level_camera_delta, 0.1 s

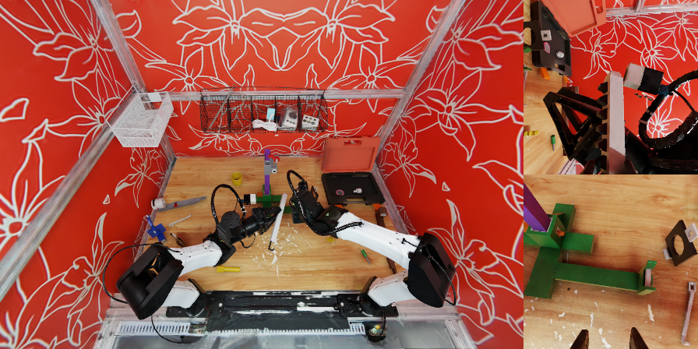R 145 735 451, -10 72 69, 99 0 14, 28. L 50 669 395, 88 -1 47, 3 -100 -7, 21. Camera 881, -1 76 65, 100 1 0

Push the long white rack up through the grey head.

R500500500500500500501 L505493494503504497479
